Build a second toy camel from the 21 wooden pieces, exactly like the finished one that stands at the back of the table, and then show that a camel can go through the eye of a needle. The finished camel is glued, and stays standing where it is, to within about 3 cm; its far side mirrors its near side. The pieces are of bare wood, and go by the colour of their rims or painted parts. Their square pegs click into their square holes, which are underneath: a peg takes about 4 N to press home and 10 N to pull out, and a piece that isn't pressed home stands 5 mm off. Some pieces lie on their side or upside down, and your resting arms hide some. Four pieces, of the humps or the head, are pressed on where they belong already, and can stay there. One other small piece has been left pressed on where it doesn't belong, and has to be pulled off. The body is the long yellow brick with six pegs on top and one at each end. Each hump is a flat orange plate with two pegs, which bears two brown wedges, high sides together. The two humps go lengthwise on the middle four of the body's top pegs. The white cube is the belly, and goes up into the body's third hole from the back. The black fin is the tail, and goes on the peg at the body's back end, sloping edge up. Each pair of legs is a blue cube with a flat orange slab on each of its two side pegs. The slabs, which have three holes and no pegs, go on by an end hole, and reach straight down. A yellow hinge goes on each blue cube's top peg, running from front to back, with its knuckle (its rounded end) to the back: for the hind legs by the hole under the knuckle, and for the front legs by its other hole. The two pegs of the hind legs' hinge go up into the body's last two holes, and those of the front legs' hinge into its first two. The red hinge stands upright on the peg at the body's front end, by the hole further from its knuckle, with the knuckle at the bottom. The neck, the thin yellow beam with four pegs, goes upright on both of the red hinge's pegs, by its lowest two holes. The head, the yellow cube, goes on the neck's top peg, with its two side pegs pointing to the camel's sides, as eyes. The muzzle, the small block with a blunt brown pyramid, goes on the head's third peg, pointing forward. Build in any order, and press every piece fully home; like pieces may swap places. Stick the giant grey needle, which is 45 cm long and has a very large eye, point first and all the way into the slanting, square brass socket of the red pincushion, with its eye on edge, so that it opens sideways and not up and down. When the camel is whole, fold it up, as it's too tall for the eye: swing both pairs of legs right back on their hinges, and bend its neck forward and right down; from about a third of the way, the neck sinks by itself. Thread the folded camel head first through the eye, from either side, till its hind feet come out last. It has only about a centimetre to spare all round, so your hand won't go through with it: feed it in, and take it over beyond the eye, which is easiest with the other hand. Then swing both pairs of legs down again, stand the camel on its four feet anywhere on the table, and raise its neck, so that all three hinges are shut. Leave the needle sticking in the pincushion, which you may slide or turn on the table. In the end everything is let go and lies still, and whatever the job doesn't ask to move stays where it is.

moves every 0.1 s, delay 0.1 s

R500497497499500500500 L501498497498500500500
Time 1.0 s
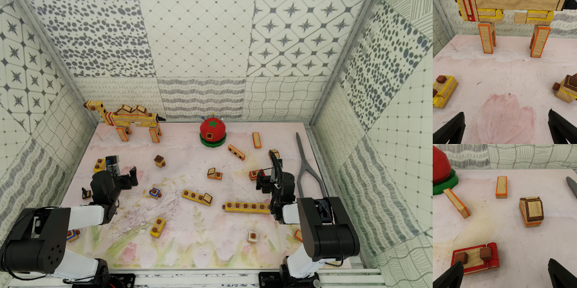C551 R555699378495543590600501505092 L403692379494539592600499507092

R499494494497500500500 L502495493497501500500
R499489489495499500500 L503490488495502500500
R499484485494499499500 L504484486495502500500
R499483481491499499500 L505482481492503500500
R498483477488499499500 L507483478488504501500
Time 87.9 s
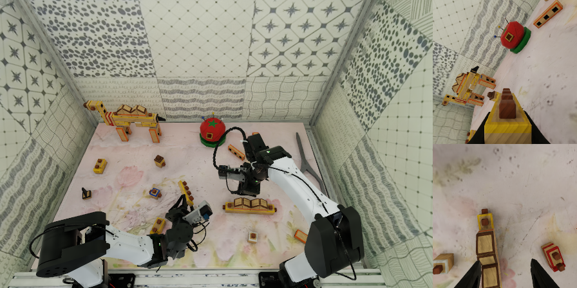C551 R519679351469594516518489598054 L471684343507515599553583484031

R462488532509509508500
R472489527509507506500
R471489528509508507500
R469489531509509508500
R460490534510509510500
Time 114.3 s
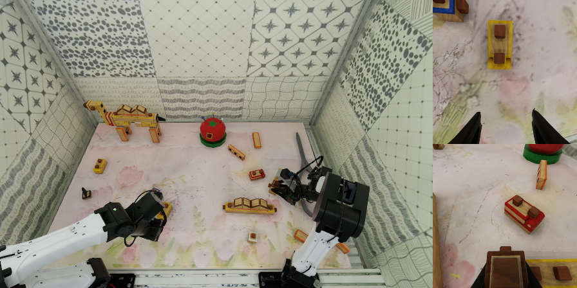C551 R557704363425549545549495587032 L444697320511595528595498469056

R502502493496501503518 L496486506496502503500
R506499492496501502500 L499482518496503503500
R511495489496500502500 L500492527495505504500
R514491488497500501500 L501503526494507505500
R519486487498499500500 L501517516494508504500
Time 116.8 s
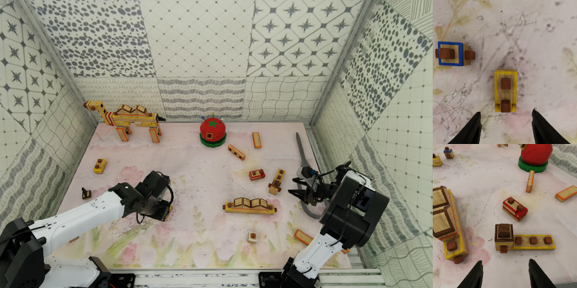C551 R571689356426549545549494587049 L447697336511595528594499466056

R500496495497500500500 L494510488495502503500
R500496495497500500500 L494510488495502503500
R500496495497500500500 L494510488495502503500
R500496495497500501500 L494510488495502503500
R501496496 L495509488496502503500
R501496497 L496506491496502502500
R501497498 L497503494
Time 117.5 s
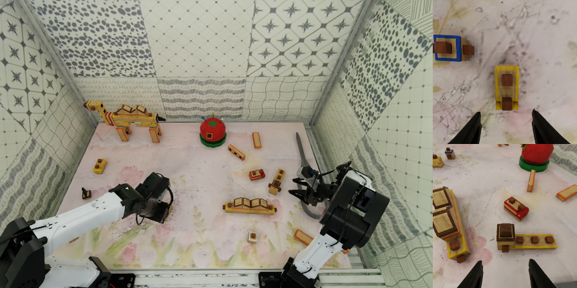C551 R571688356425549545549496587049 L446699335510596525594499466056

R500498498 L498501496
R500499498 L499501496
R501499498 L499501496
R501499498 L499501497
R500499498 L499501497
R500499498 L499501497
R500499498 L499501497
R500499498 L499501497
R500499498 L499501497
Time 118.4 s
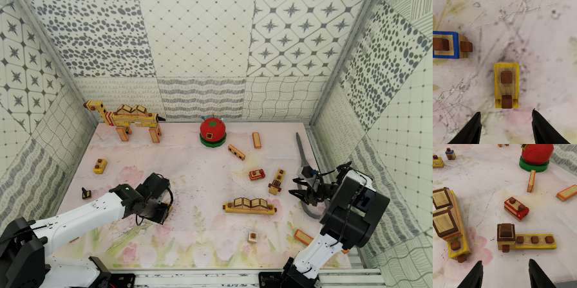C551 R571688355425549544549496587049 L446699334510597524594499465056

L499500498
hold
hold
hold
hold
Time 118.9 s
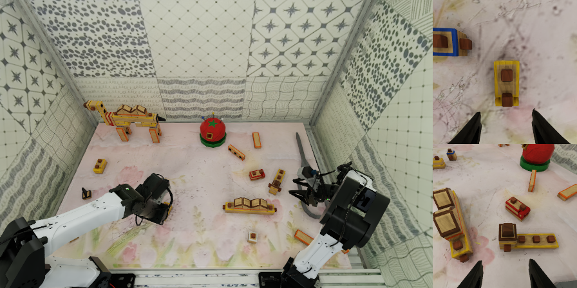C551 R571688355425550544549497587049 L445700333509597523594499465056

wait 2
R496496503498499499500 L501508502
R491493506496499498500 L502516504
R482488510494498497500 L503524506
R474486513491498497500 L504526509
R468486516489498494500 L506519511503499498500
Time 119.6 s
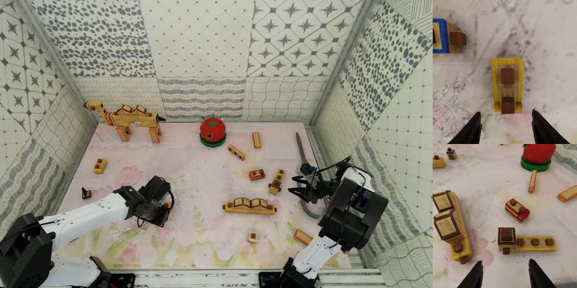C551 R567684357426553540547498589049 L445706333507598520593501464056

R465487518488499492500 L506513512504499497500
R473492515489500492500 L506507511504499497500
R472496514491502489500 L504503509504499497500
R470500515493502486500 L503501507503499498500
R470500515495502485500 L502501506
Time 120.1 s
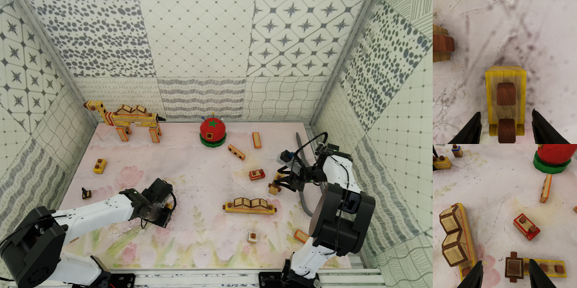C551 R553680361431566529542503591049 L446710334509597522593500464056

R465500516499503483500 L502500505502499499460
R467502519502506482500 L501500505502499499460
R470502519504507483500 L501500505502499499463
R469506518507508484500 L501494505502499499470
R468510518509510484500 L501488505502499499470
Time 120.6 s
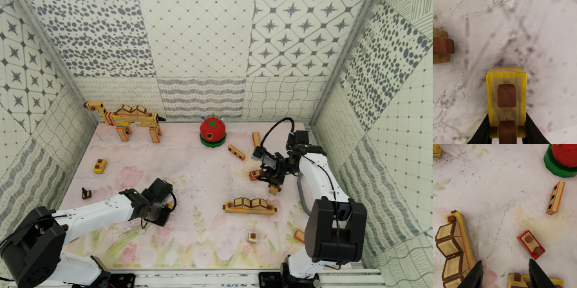C551 R537678364446579528539494592049 L446710335509597523593500464031

R470511518510510486500 L500485505502499499470
R468507521514512488500 L500474504
R468505523518514490500 L500465504503498498490
R472504522518513493500 L500463505504498498490
R467501523521513497500 L494461499504495497490
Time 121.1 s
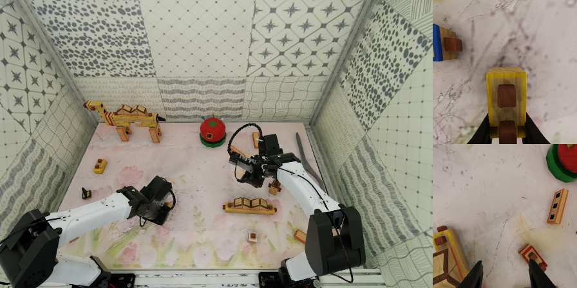C551 R522683365462584539540477589049 L446703335509597523593499464031

R465499525524515500500 L488461493503493497490
R468497523523514501500 L486465492503492497490
R463495522524513505500 L486465493504491497490
R462492524526514509500 L486468493504490497490
R465493521523513510500 L487472494503490498490
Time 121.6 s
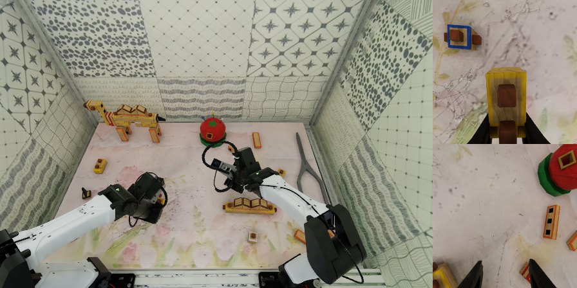C551 R510686367470575559547458578049 L442692331511596526595497469031

R460495517522512514500 L488474496504490498490
R458497517522512517500 L488476497504491498490
R462498514519510517500 L490479498504492498490
R460497510518509519500 L493483506504495498490
R458493509519508522500 L495487514503497499490
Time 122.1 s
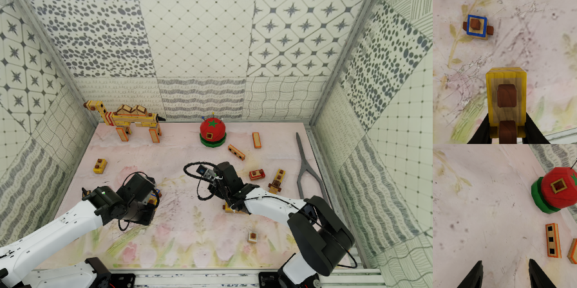C551 R496690368467561572556451567049 L439687328511596527597496476031

R459493506518507522500 L497490517503498500490
R458496500515505523500 L499492522503501500490
R458494498514504525500 L500493525502504500490
R459493496513503525500 L501493528502504500490
R459496491511501525500 L502493535503507500490
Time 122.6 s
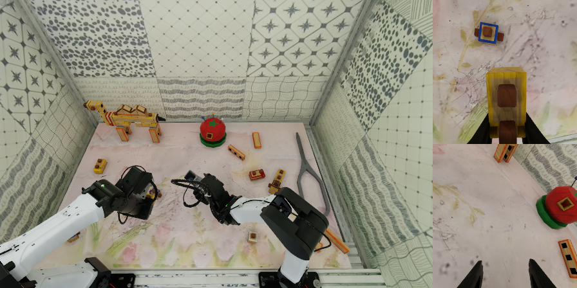C551 R480695366459545579565453560049 L436687333508596525597498477031

R460497487509499524500 L503493541503509500490
R468494488508499522500 L503493538504508499490
R470495486507498520500 L503494542504509499490
R473495486506498519500 L503495542504510499490
R478495488505499516500 L503494538504508499490
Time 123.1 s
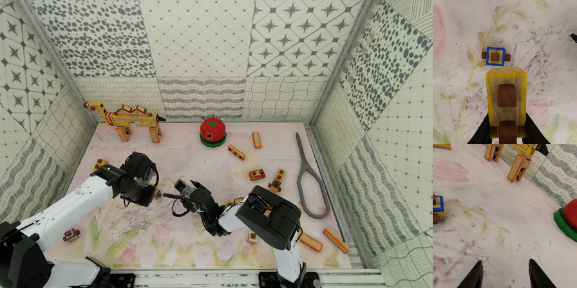C551 R467699361449534579568461561049 L435688346507597522595500469031

R480495488504499515500 L503496535504507498490
R483492491504499515500 L503497530504507498490
R483492492503499514500 L502497530504506498490
R487492494503500512500 L503496523504505498490
R490490497503500511500 L504498519505503498490
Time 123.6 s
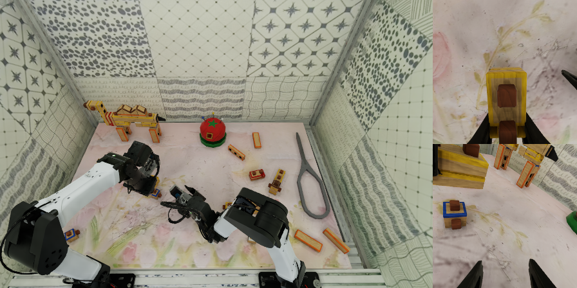C551 R462701357444531577568464564049 L434690355508598520593500462031

R492488498503501510500 L504500516505502498490
R493489499503501510500 L504502515504501498490
R493490499503501509500 L503504514504501498490
R493490499503501509500 L502503512503501498490
R493491499503501509500 L502504510503500498490
